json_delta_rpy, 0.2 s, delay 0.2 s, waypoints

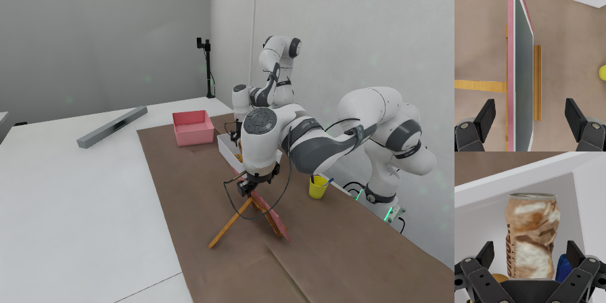R 399 -176 48, -10 3 -99, -95 31 10, 88. L 650 345 220, -28 -33 -90, -95 -3 31, 79. Camera 1005 826 727, -38 -76 -53, -90 44 0

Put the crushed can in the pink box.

{"right": {"position": {"x": -2.1, "y": 4.8, "z": -17.5}, "rotation": {"roll": 0.4, "pitch": 0.1, "yaw": 0.2}}, "left": {"position": {"x": -2.6, "y": -0.2, "z": 54.5}, "rotation": {"roll": 0.5, "pitch": -12.8, "yaw": -0.1}, "grip": 0.91}}
